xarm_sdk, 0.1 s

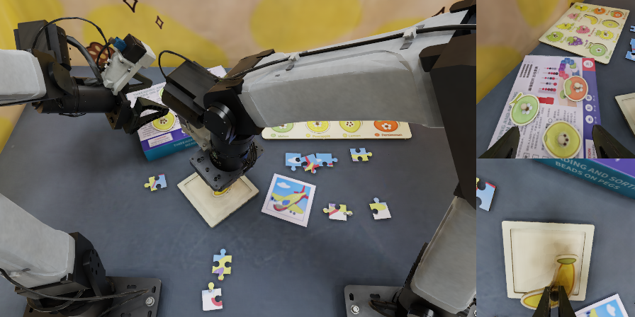R 207 53 54, 15 15 -98, 70 -72 0, 9. L 340 187 106, 48 -69 -54, -84 -54 -7, 73. Camera -84 0 564, 54 5 -84, 4 -100 -3
right.set_servo_cartesian([206.9, 52.8, 54.1, -179.7, -12.3, 44.2])
right.set_gripper_position(84)
left.set_servo_cartesian([340.4, 187.3, 105.5, -172.9, -56.8, -63.3])
left.set_gripper_position(674)

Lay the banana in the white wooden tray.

right.set_servo_cartesian([207.0, 58.0, 54.9, -180.3, -12.9, 44.8])
right.set_gripper_position(39)
left.set_servo_cartesian([340.3, 187.1, 105.4, -172.9, -56.9, -63.4])
left.set_gripper_position(687)
